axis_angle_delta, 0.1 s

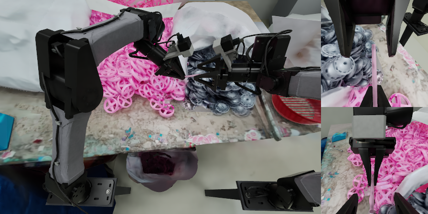R 355 -73 190, 30 91 -27, 95 -32 -2, 56. L 365 -17 160, -27 -78 -56, -95 32 2, 8. Camera 6 52 522, 53 1 -85, 2 -100 0

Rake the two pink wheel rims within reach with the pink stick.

right position: 0.0 0.0 0.0; gripper: 5.2
left position: 0.2 0.0 0.2; rotation: -0.04 -0.90 0.44 0.8; gripper: 0.0
